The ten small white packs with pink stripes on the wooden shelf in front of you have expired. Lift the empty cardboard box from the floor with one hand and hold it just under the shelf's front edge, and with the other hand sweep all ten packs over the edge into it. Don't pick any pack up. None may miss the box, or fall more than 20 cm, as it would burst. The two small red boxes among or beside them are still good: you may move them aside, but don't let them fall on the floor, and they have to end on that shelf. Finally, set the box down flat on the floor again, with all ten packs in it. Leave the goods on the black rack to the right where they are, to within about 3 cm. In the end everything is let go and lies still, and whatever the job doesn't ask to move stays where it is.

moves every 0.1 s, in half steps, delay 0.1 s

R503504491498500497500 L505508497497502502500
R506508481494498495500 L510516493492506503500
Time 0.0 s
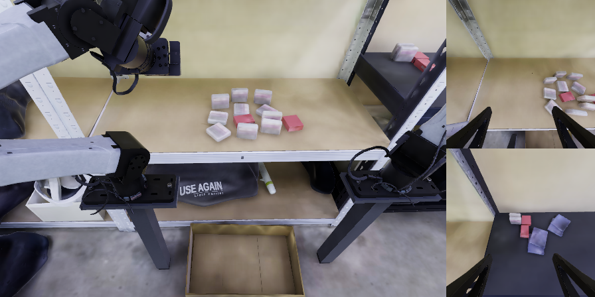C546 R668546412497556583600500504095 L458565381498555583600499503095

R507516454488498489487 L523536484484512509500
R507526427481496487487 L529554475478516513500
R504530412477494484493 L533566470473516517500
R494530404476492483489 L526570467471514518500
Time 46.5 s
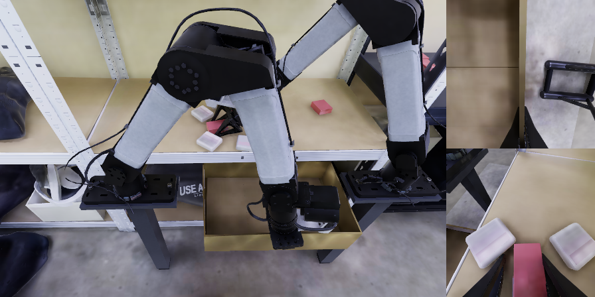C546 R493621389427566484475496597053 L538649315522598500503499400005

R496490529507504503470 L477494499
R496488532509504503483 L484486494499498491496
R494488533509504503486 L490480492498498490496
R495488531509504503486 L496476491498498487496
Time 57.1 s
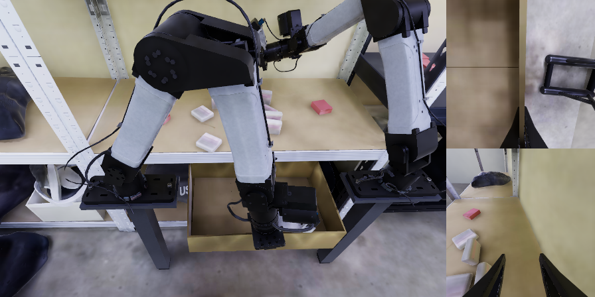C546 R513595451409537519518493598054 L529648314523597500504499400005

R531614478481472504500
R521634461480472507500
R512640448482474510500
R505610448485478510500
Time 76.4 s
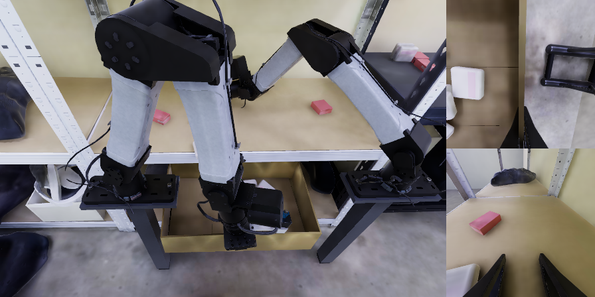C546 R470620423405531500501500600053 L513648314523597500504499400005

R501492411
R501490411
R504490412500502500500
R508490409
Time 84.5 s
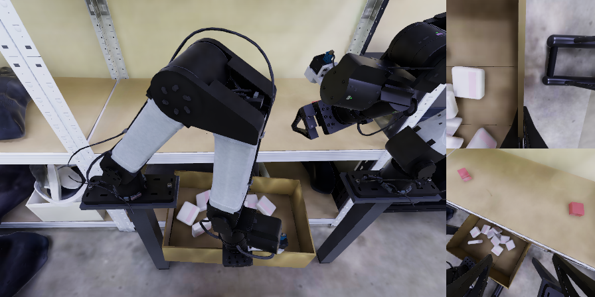C546 R549587359472576559589497545094 L513663309519598500497501400005

L518568470497496495496
L514584468
L508592473
L507590478497494500496
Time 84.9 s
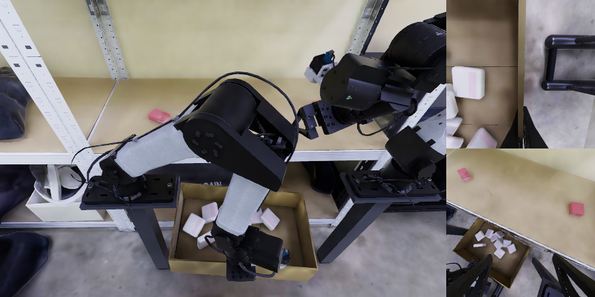C546 R549587359472576559589497545094 L515672305520598499495500400005

L507588483
L506590488
L501594492499496498496
L497594495
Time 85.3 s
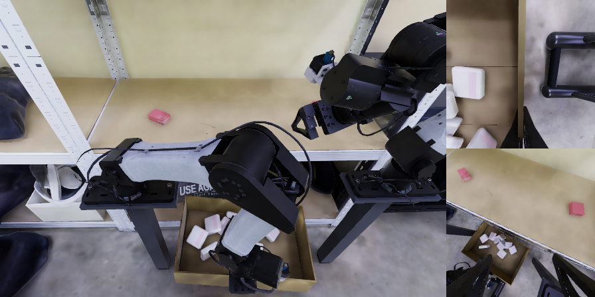C546 R549587358472576559589497545094 L518687301520598498495499400005

L493594497
L493596500
L494596502
L491572504500494500496
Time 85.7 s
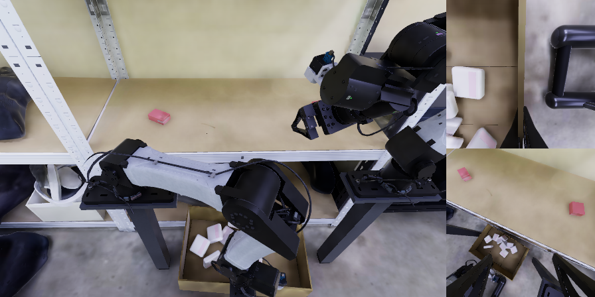C546 R549587358472576559589497545094 L519702300521598498494499400005

L486572505501494502496
L485578506501494502496
L487596506501494502496
L479576508501494504496
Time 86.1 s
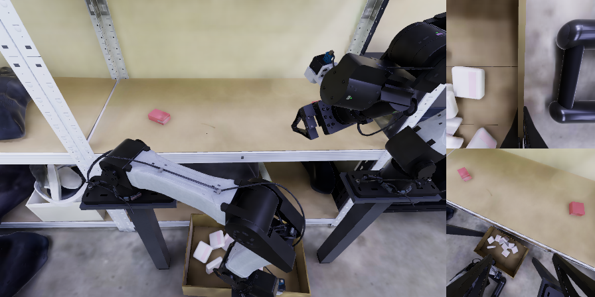C546 R549587358472576559589497545094 L521713299523597497495499400005

L475560510502494506496
L475548510502494506496
L479548508501494504496
L474548511502496506496
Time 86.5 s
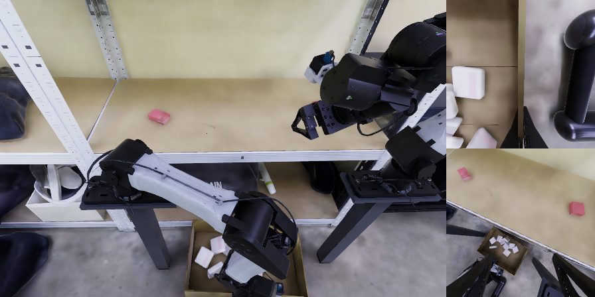C546 R549587358472576559589497545094 L522721299523597497495498400005

L466548514503496508496
L463550516504496509496
L464540515504494509496
L464530515504496509496
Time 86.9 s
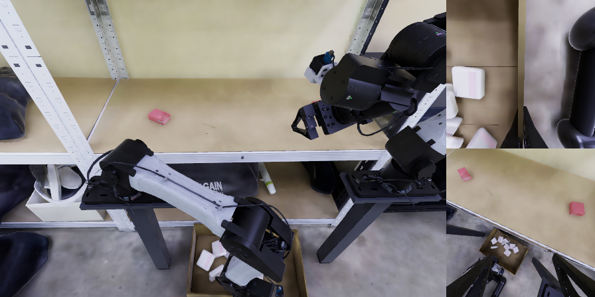C546 R549587358472576559589497545094 L523726298525597496495498400005

L463524516502496510536
L461522515501496509536
L460522513500496510525
L456524506496498512500
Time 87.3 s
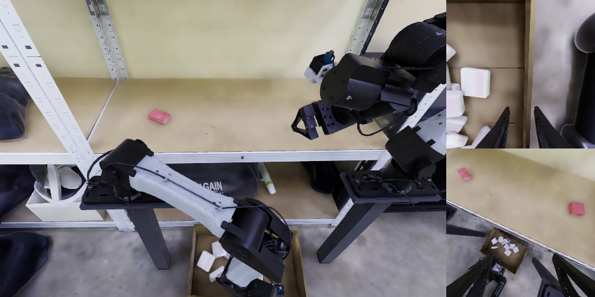C546 R549587358472576559589497545094 L524727299526597500496501400040

L456522504495498513500
L466518500495498511500
L478508493493498507500
L492502489492498503500
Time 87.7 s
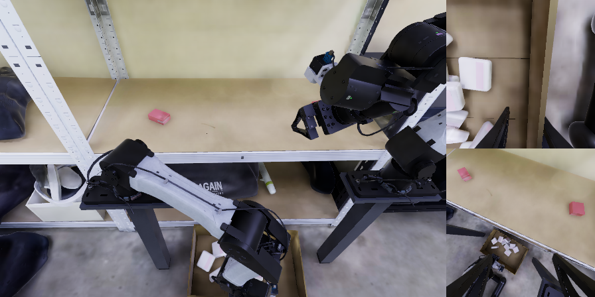C546 R549587358472576559589497545094 L520730302523597502496503400040

L496484488494498502500
L499470491
L503444493
L519416489497500495500
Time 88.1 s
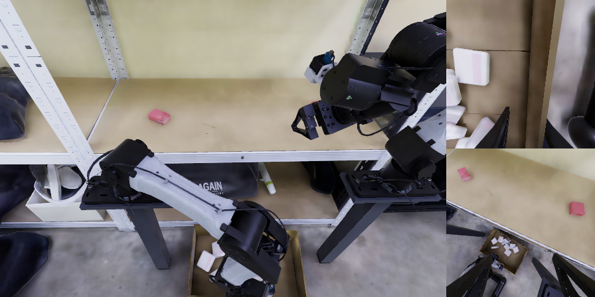C546 R549587358472576559589497545094 L517730302520598501497501400040

L543384485494500485516
L550366487494500477516
L550364495494500467536
L553370499494500460527
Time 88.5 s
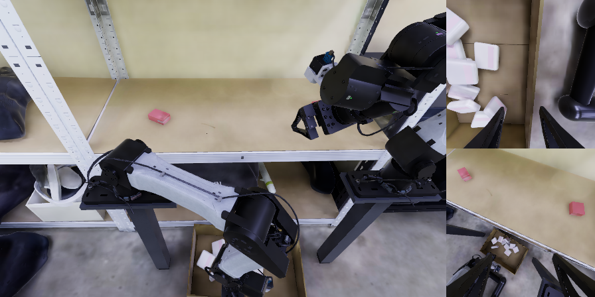C546 R549587358472576559589497545094 L512717303516599501497501400055

L557394502496500459527
L562410501497500461513
L565436496499500467507
L563452493499500471500
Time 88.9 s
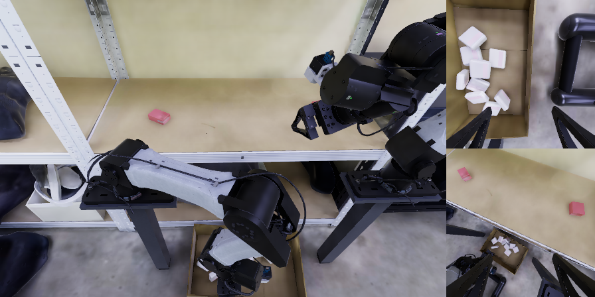C546 R549587358472576559589497545094 L512703304525597498497499400094

L559462493500500476500
L551466496502500479500
L548468498502502482500
L547468497502502482500
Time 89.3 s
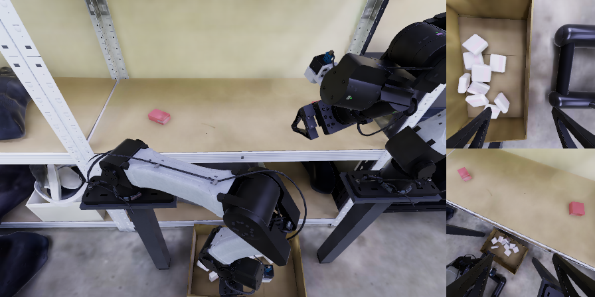C546 R549587358472576559589497545094 L514701304529596497497498400094

L542472497501502484500
L530482501502500489500
L512492504
L501500504
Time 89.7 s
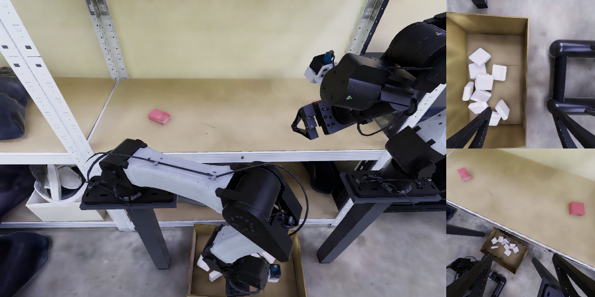C546 R549587358472576559589497545094 L519697302536593497496498400094

L495502503
L497502502
hold
hold
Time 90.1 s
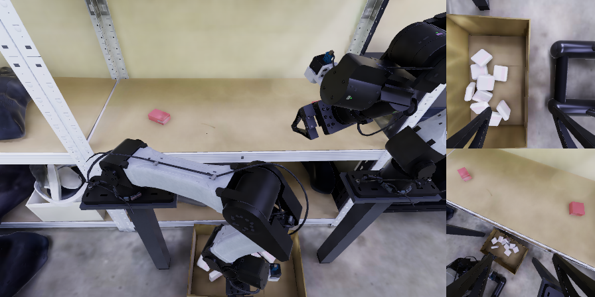C546 R549587358472576559589497545094 L520697303536593498496499400094

hold
hold
hold
hold
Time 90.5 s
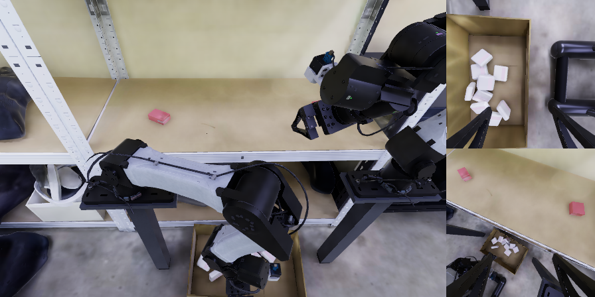C546 R549587358472576559589497545094 L520697303536593498497499400094

hold
hold
hold
hold
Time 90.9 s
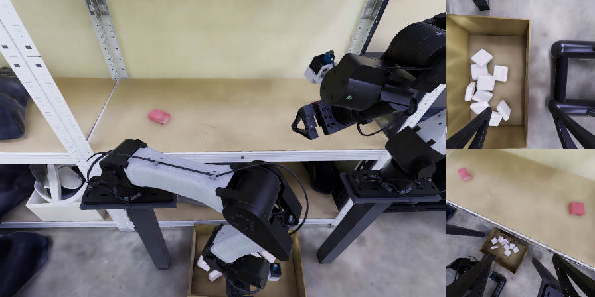C546 R549587358472576559589497545094 L520697303536593498497499400094

hold
hold
hold
hold
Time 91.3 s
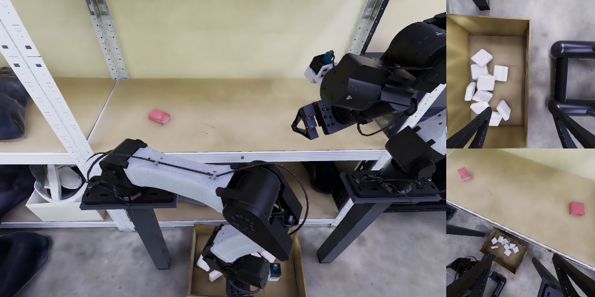C546 R549587358472576559589497545094 L520697303536593498497499400094

done
